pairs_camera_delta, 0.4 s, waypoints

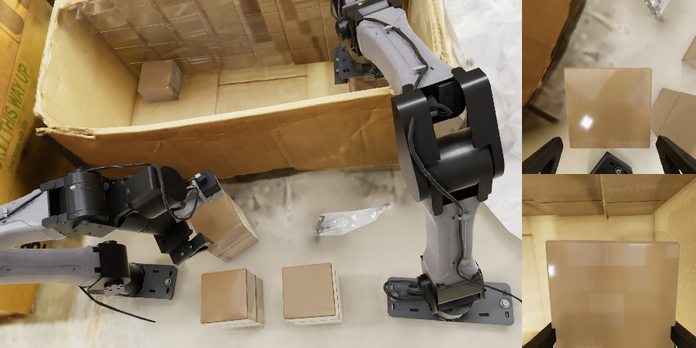R 213 -200 851, 28 6 96, 96 -2 -28, 78. L -118 92 796, 51 20 84, 48 75 -47, 92. Camera 853, -25 -39 -88

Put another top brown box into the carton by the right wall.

R: position x=+20 y=+5 z=+62 rotation rx=-0.1 ry=+0.1 rz=+0.2 grip=-15 | L: position x=+2 y=+1 z=+4 rotation rx=+0.4 ry=+0.2 rz=-0.5 grip=+1
